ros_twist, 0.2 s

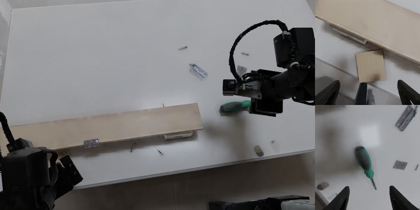R 305 -259 113, 23 3 -97, 95 -22 22, 65. L 164 284 84, 40 22 -89, 44 -90 -2, 94. Camera 97 58 641, 37 -10 -92, -12 -99 5

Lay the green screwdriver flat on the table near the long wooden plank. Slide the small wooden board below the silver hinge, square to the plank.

right_twist: {linear: {x: 0.005, y: 0.004, z: -0.054}, angular: {x: -0.12, y: -0.06, z: 0.35}}
right_gripper: {position: 0.062}
left_twist: {linear: {x: -0.022, y: 0.000, z: -0.062}, angular: {x: 0.00, y: -0.04, z: 0.12}}
left_gripper: {position: 0.094}
